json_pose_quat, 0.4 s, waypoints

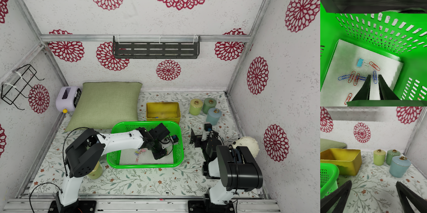R 352 -299 116, 98 8 -17, 8 -100 0, 93. L 263 -98 34, 15 -37 -92, -93 -36 -1, 19. Camera -143 -77 861, 67 0 -75, 0 -100 1
{"right": {"position": [0.352, -0.299, 0.116], "rotation": [0.025, -0.765, -0.030, -0.643], "gripper": 0.093}, "left": {"position": [0.263, -0.098, 0.034], "rotation": [0.109, 0.808, -0.554, 0.171], "gripper": 0.019}}

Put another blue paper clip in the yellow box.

{"left": {"position": [0.260, -0.090, 0.017], "rotation": [0.103, 0.816, -0.549, 0.150], "gripper": 0.020}}
